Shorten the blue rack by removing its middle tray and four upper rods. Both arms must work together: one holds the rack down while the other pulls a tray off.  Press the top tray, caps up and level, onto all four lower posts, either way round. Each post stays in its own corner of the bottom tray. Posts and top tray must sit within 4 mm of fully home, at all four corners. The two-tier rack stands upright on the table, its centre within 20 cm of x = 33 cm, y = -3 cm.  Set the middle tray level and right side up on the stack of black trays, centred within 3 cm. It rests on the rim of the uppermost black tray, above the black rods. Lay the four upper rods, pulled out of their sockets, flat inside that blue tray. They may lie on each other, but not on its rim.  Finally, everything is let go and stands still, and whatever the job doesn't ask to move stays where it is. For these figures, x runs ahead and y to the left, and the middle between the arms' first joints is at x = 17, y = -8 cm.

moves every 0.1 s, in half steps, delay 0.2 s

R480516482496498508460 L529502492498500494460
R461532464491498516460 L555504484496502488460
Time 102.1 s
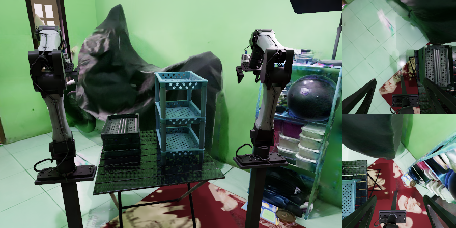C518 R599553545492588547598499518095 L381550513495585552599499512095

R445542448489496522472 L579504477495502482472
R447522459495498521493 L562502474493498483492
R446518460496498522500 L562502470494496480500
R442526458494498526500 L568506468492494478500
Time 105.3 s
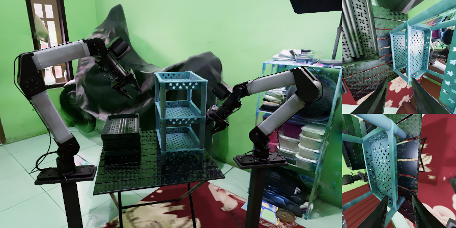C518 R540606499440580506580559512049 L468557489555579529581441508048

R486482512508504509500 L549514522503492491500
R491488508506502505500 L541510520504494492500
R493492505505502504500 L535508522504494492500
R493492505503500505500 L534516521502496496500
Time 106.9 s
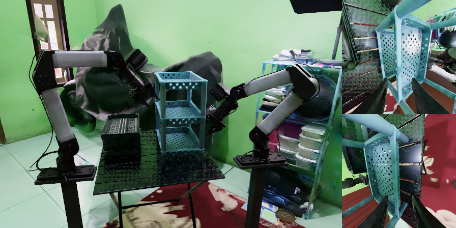C518 R538604501438577510578561512049 L483566494558576529577437510048

R498494504 L503504505
R498494504 L503504505
R497494502 L503504505
R497494502 L503504505
R497494502 L503504505
R497494502 L502504503
R498496504
R497496502
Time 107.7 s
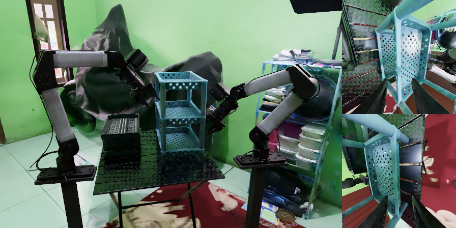C518 R538604501437577510578562512049 L484567494557576530577437511048

R497498502
R498498501
R484510499 L509512503502496499500
R472522498504498502500 L517526508504494495500
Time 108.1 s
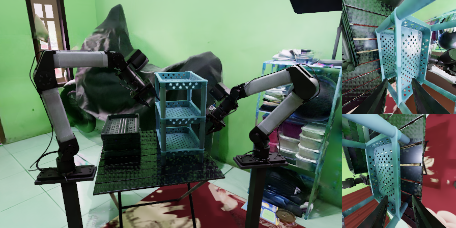C518 R538604502437577511578562513049 L484567495557576531577437511048

R459532497 L525534512504494495500
R457536501 L530534518504494495500
R455532509505502507500 L535524522505496494500
R456530513505504507500 L535522522504496495500
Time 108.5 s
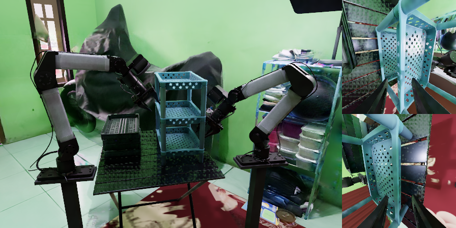C518 R534609500438578509578561514049 L486573495556576532577438512048

R466516514505504507500 L524512517504498495500
R476502511505502507500 L515500511
R484492509505502507460 L506494505502500496460
R491496504503502505460 L502492503502500496460
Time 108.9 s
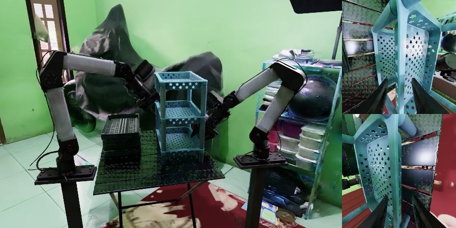C518 R529613501437577510577562514049 L490577497557575533576437512048

R494500502501502502471 L501494502501500497471
R501506502501502497489 L498496501499500498488
R501504502501502497489 L498496501499500498489
R501504502501502497489 L500496500499500498489
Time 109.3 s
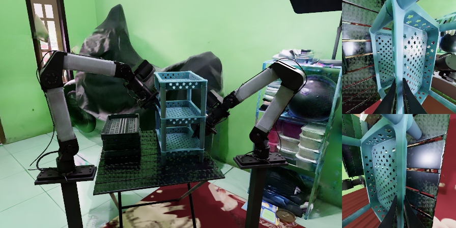C518 R528612501435575511576564515012 L491576498558574534576436512012

R506510501 L500488500
R511516502 L500480500499500496490
R511514502 L501472502501500494490
R511514502 L500466500502500492490
R509514499 L500458500502500492490
R509514499 L501450502502500489490
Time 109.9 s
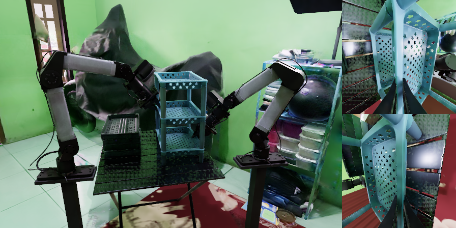C518 R528612501434574511575564515012 L490576498558574534576436512012

R509514499 L502442499502500489490
R509514499 L503434501503500486490
R510514500 L504426499503500486490
R512514499 L507420500503500483490
